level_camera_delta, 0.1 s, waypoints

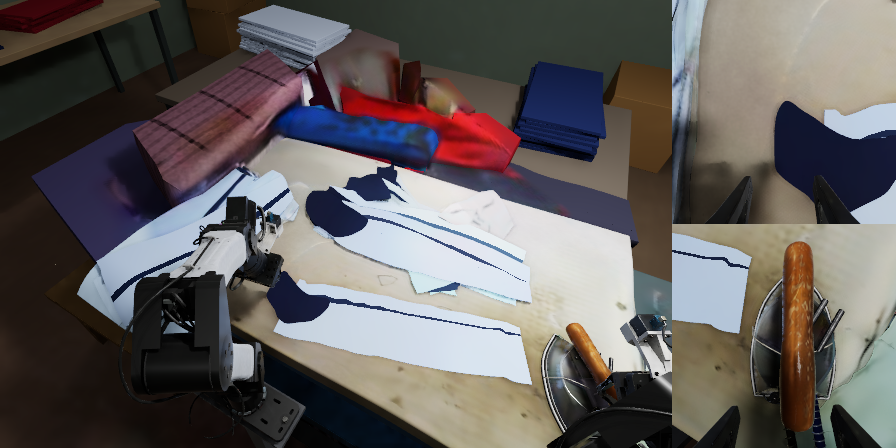R 472 641 243, -5 90 44, 100 4 2, 66. L -154 701 525, 15 91 39, 94 -1 -33, 46. Camera 775, 0 72 70, 100 0 0

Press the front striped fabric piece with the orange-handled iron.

R508546525500503497499 L500500500500500500499
